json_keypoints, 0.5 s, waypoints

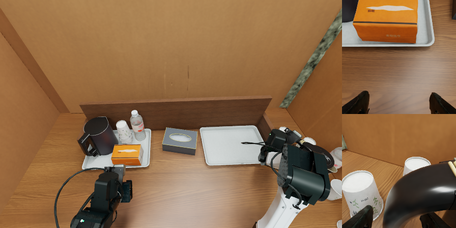R 405 -549 123, 43 -86 -27, -90 -44 -1, 42. L 216 233 153, 71 1 -70, 1 -100 0, 54. Camera -43 31 820, 69 0 -73, -2 -100 -2
{"right": {"points": [353.7, -445.6, 154.7, 432.7, -535.7, 122.9, 376.9, -563.0, 122.4]}, "left": {"points": [131.0, 232.6, 237.2, 216.8, 196.3, 152.9, 216.1, 270.2, 152.8]}}

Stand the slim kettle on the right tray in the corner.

{"right": {"points": [353.8, -444.1, 141.8, 415.3, -541.6, 106.8, 394.6, -552.1, 107.2]}, "left": {"points": [130.8, 232.5, 237.2, 217.2, 196.6, 153.4, 215.5, 270.9, 152.8]}}
